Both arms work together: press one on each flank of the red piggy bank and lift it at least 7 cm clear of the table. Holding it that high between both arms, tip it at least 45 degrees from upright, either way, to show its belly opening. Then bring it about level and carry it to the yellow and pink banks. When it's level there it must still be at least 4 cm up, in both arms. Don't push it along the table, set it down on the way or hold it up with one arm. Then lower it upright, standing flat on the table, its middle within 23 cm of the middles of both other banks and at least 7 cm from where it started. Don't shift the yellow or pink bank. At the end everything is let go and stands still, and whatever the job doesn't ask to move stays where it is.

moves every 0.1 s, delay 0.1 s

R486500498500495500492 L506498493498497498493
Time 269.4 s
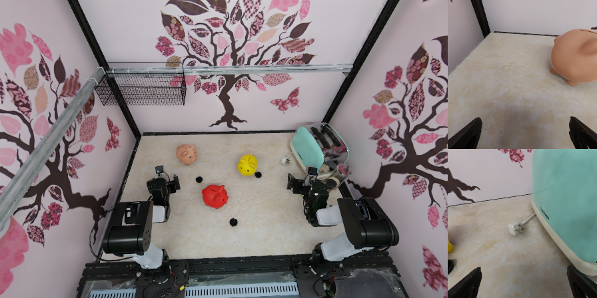C550 R589702376500529596599510497096 L425706378481539590598502520096

R472499496499491499492 L513496486496494497493
R460498492499486499488 L517493479495491496488
R456496489499485498492 L515491474495489495492
R456494487499484498500 L510496471493486495500
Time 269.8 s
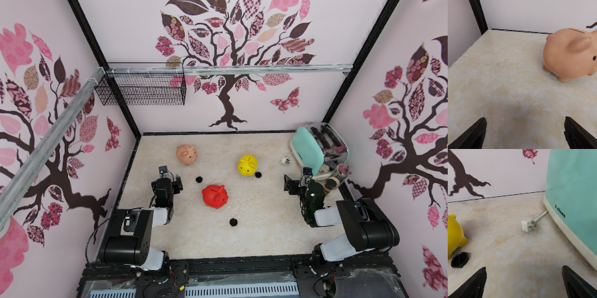C550 R579702375490530595599510508081 L432702374480541589598500522082

R469497490499488498500 L502503476493488496500
R469498489498488498492 L501505475493488497492
R466499487498487498492 L502503474494488497492
R456496484498484498500 L507497471495488496500
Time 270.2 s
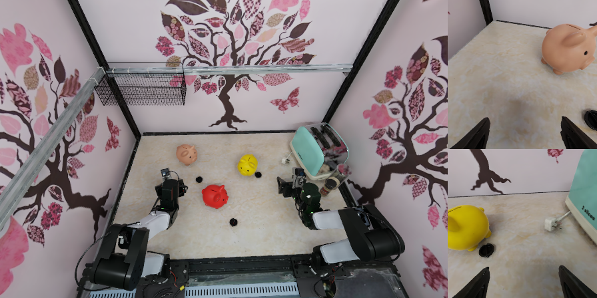C550 R568701372478531592597509521074 L435703368474548584595498530074

R466496488499487498500 L505496477497490497500
R466496489498487498492 L502497476497489497493
R464496490498486498492 L503497475497488498493
R455491489499483498500 L508492473498489497500
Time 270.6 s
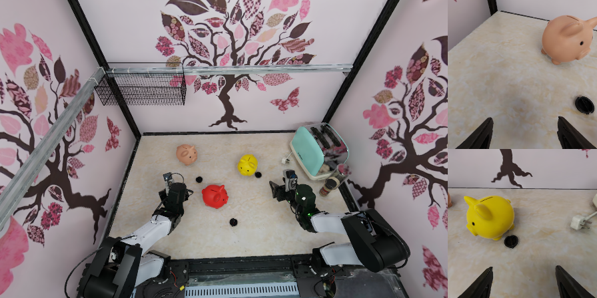C550 R557701367465535587594508534067 L440702360472552581594497535068

R465489494501487499500 L503490481499490498500
R465489496501487499492 L502490481500489498492
R462490496500486499492 L504492478500489499492
R453490495500483499500 L510491475501490499500
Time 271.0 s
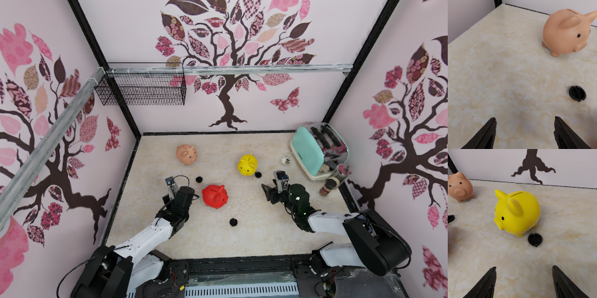C550 R545699364454536581588508547059 L444701354469554578592495539060

R450493497499481499500 L510490474502489499500
R450498499498481498500 L508490475503488499500
R452499500498481498500 L507492475503488499500
R451499503498480499500 L507494476504488500500
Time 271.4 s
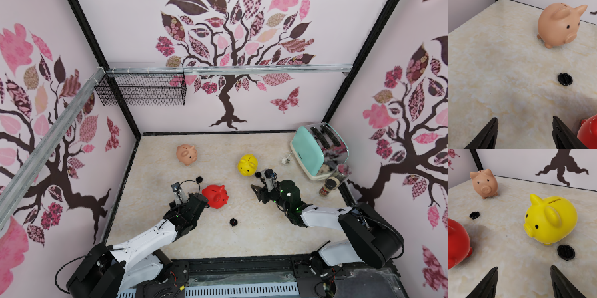C550 R531698364440538571578508562059 L452700346469555577590492542060

R451499506498480499500 L508495477504489501500
R452501508498480499500 L508495479505489501500
R455502509499481499500 L507494482506490501500
R461503508499482499500 L505494486507491502500
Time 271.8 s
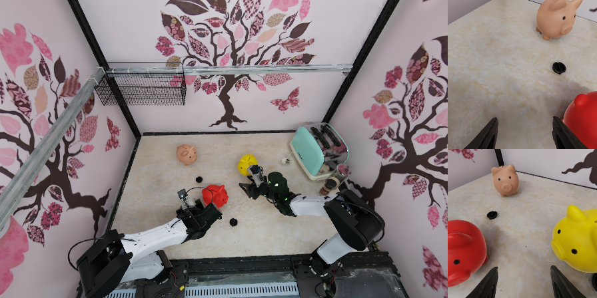C550 R517699368429540559567509574059 L459701340466555576588491547060

R467504507499484499500 L503493489507492502500
R472503505499486500500 L502492491506493502500
R478502502499489500500 L499491494506494502500
R482502502499491500500 L498491496505496503500
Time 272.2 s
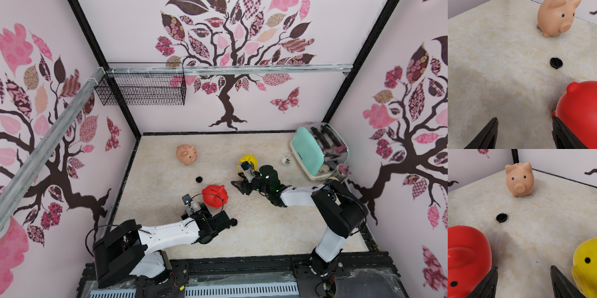C550 R509701372423541550558510581059 L463702337463553576585487550060

R484501502499492500500 L498491497505497504500
R485501503500493500500 L499491497504498504500
R486501503500493500500 L500491498504498505500
R487502503500494500500 L499491498504498505500
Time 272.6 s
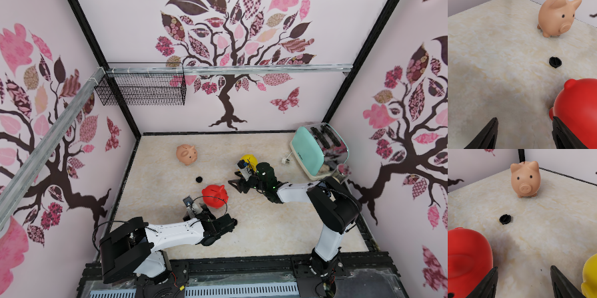C550 R506701373421541546554511583059 L464703336462553576584486552060

R487501503500494500500 L499492498504499505500
R487501503500494500500 L498491498504499505500
R490500502500495500500 L497491500504499505500
R492500500500496500500 L496490501503499505500
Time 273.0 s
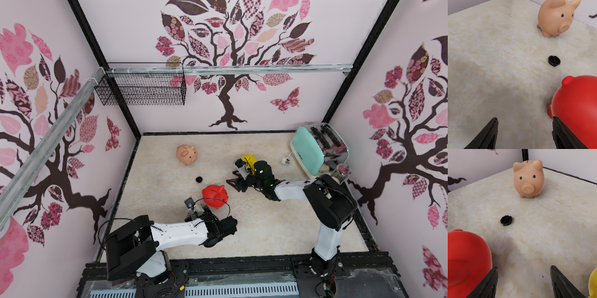C550 R504702375420542543552511585059 L466703335462552576584485552060

R494500499500496500500 L495490501503500505500
R494500499500497500500 L495490501503500506500
R495499499500497500500 L495490501503500506500
R495499500 L495491500502500505500
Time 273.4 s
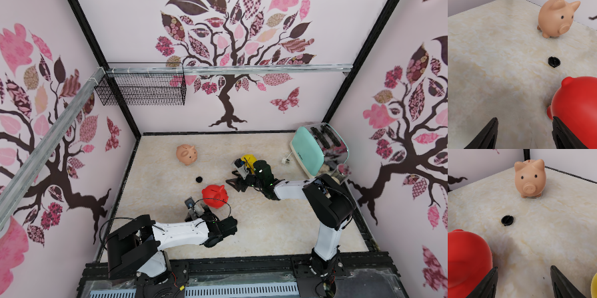C550 R503702374420542542551512585059 L465702335460550577584485553060

R495499499 L496495500501500504500
R497500499 L497498500
R498501498
hold
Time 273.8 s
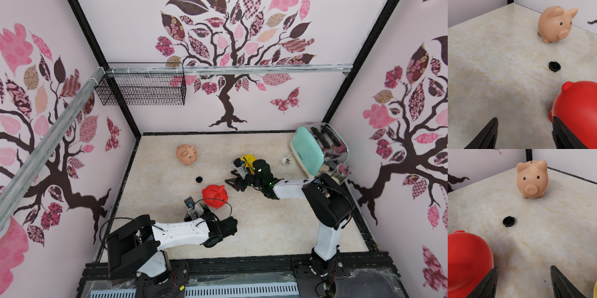C550 R502702374419542541549512586059 L464700335459548577584488552060

hold
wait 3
R499507500501500500500 L496511501498498499500
R497514499502500501500 L492522502497496498500
R493520501504499502500 L491531504494492496500
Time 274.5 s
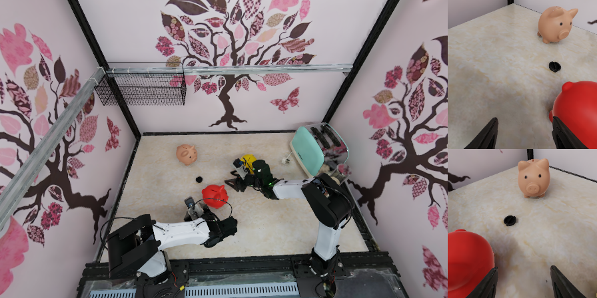C550 R502704374419542540549512587059 L464702336458548577584488553060

R490522502505499502500 L488536504491488495500
R487518506506500502500 L493533505491490494500
R486511509506501503500 L498527504493492494500
R486502513506501503500 L502521504495495493500
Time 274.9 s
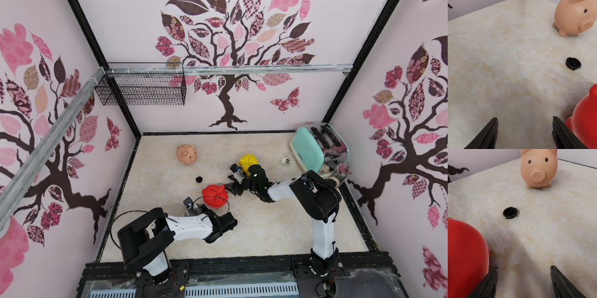C550 R498714373418543538546512588059 L460710337450553569578492562060

R488496516507502504500 L502517504496496494500
R492493514506503503500 L502513503497497494500
R494496511504503502500 L503511502497498496500
R495498510503503501500 L503509502497499497500
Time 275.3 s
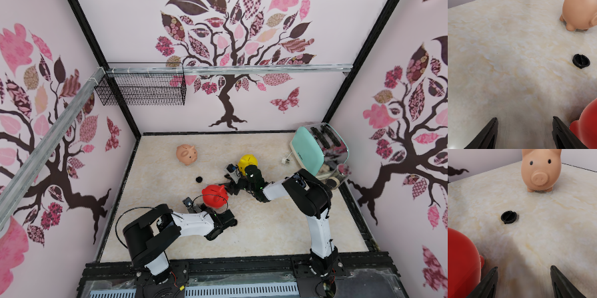C550 R494714376417539539546509589059 L460713339450555567576491565060

R495499511503503501500 L502509502497499497500
R495500511502503501500 L502508502498499497500
R495501510502503501500 L502509502498499497500
R496500509502503501500 L501509502497500498500
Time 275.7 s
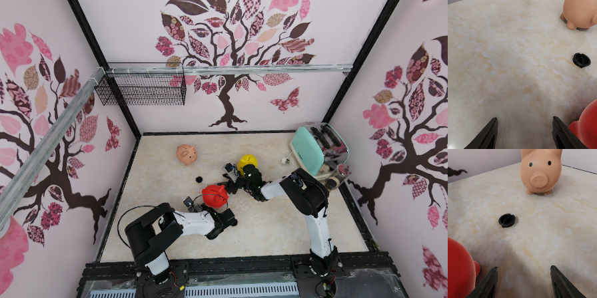C550 R492715378417539539546509589059 L461715339450555566575490565060

R498499507502503501500 L501507502497500498500
R500498506501503501500 L501506501497500498500
R501497505501503501500 L501506500497500498500
R501497505501503501500 L501506499497500498500
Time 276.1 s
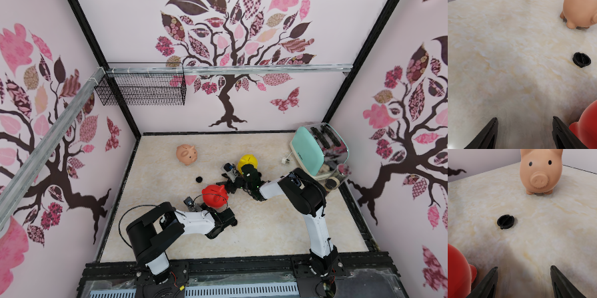C550 R491715379417539539546508589059 L461715340450556566575490565060

R501498505 L500506499497500498500
R501498505 L500505499
R501497504 L499503499
R501498503 L499502499
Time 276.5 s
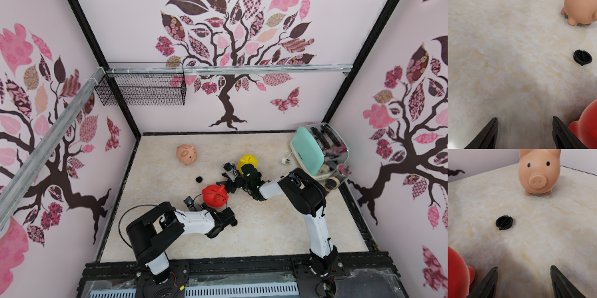C550 R491715380417538541547508588059 L461716340451558565575490565060

R501498502 L498501499
L498501499
L498500499
L498500499
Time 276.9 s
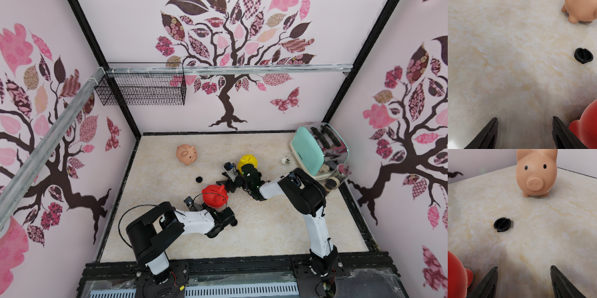C550 R491714380417538542548508587059 L461716340451558565575490565060

hold
hold
hold
hold
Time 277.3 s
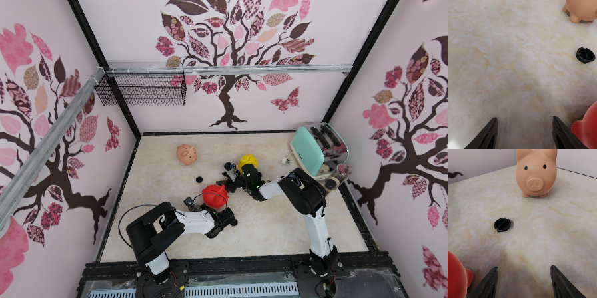C550 R491714380417538542548508587059 L461717340451558565575491565060

hold
R495500491499495501500 L509497508504504497500
R491500483498491502500 L518496515507508495500
R486500475497488502500 L524493519509508492500
R482502469496486502500 L527488521511506489500
R482493469496487501500 L523478519511503490500
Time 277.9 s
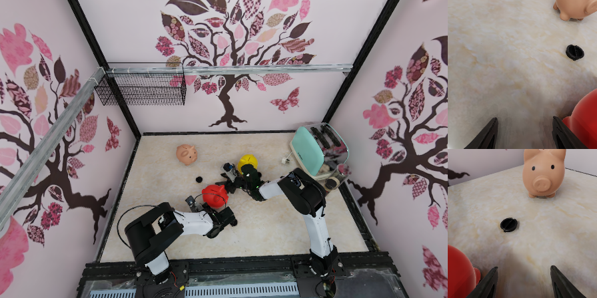C550 R489714377415537537543509590059 L465717342457559569578485561060

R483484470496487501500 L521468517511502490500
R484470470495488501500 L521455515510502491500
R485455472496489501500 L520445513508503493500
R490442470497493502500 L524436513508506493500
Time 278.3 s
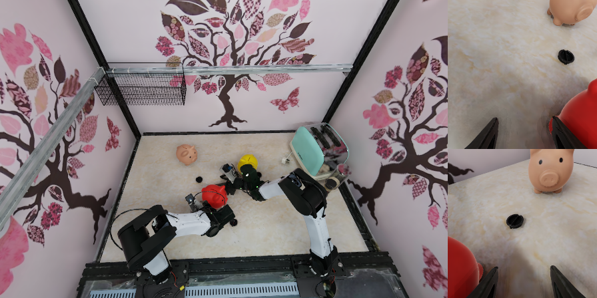C550 R490712375415540534542512590059 L465710343459558570579485560059

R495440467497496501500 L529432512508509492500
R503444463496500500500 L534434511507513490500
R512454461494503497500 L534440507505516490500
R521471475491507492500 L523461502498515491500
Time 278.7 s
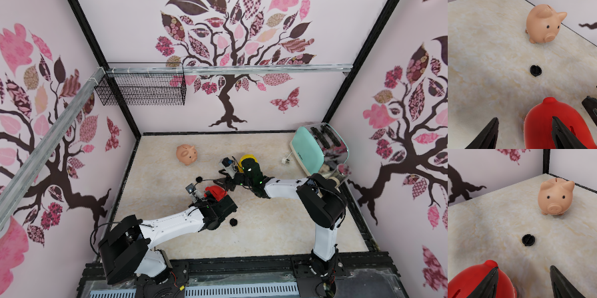C550 R488691367413536533539512591058 L472690346472556578581471551059

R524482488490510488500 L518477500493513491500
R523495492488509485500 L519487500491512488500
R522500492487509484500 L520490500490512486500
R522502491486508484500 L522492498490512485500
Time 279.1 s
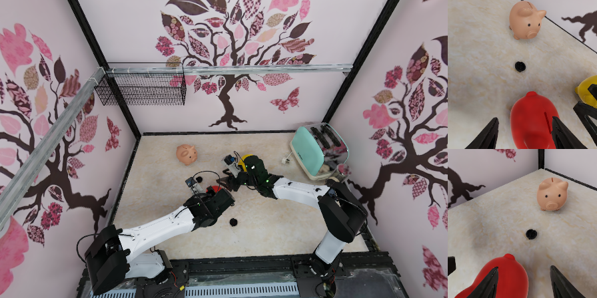C550 R493686365421548537549515586058 L475686346484564575584468545059

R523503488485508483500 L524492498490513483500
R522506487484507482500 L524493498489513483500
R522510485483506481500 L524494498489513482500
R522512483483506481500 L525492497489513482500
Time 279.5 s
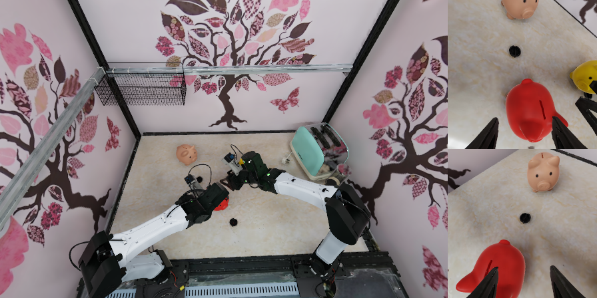C550 R498687364432564535557518580058 L478687345499575567583463542059

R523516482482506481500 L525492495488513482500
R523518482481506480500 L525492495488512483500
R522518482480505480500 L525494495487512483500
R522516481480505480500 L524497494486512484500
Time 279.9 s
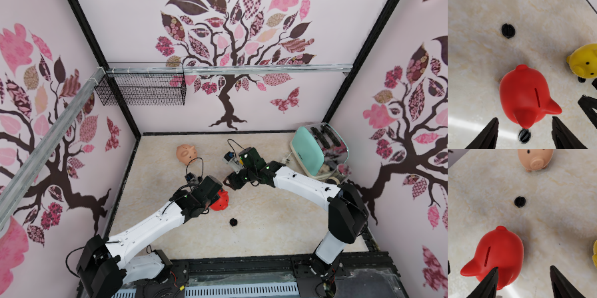C550 R502688362444578528565520574058 L481688343515582555581458542059

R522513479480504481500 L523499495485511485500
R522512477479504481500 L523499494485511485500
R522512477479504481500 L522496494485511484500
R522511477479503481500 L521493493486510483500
